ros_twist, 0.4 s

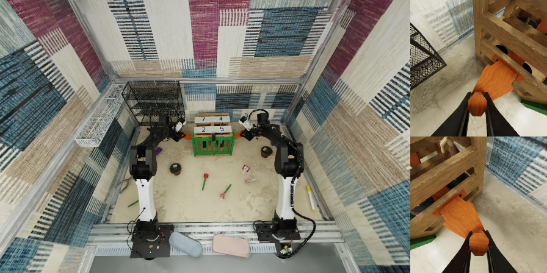R 558 -208 91, 48 51 -71, 71 -70 -2, 22. L 559 197 92, 49 -52 -70, -71 -70 3, 22. Camera -124 30 897, 64 1 -77, -1 -100 -2

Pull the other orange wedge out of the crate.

right_twist: {linear: {x: 0.001, y: 0.000, z: 0.000}, angular: {x: 0.00, y: 0.00, z: 0.00}}
right_gripper: {position: 0.021}
left_twist: {linear: {x: 0.000, y: 0.000, z: 0.000}, angular: {x: 0.00, y: 0.00, z: 0.00}}
left_gripper: {position: 0.021}
